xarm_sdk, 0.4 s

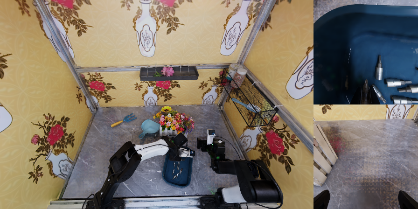R 350 -307 83, 90 1 -43, 0 -100 -3, 93. L 261 -116 42, 15 -33 -93, -96 16 -22, 10. Camera -104 13 892, 70 0 -71, -2 -100 -2
right.set_servo_cartesian([350.1, -306.6, 83.5, -175.5, -64.4, -4.3])
right.set_gripper_position(850)
left.set_servo_cartesian([261.3, -116.0, 41.6, -167.0, -17.1, -103.5])
left.set_gripper_position(91)

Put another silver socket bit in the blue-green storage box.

right.set_servo_cartesian([350.1, -306.5, 83.7, -175.5, -64.5, -4.3])
left.set_servo_cartesian([268.5, -128.5, 34.0, -164.5, -18.6, -104.1])
left.set_gripper_position(0)
